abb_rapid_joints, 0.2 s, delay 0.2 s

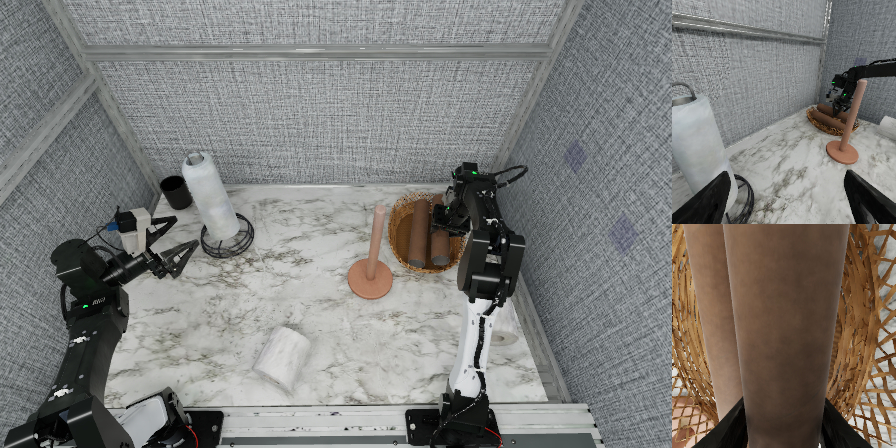R joints -10 136 125 -71 -10 2, 493 -362 71, 16 14 -98, -19 -97 -17, 49. L joints 24 61 39 21 69 0, 318 273 308, 70 -71 -1, -71 -70 2, 90. Camera -120 -50 882, 62 0 -78, -1 -100 0
T_ROB_R: MoveAbsJ [-10.3,135.6,124.6,-70.7,-10.2,2.4], vmax, fine, tool0;
T_ROB_R: g_MoveTo 49.2;
T_ROB_L: MoveAbsJ [24.1,61.4,39.2,21.0,69.1,0.4], vmax, fine, tool0;
T_ROB_L: g_MoveTo 90.4;

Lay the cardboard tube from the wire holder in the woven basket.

T_ROB_R: MoveAbsJ [-10.4,133.6,120.1,-66.6,-9.8,2.2], vmax, fine, tool0;
T_ROB_R: g_MoveTo 45.9;
T_ROB_L: g_MoveTo 91.0;
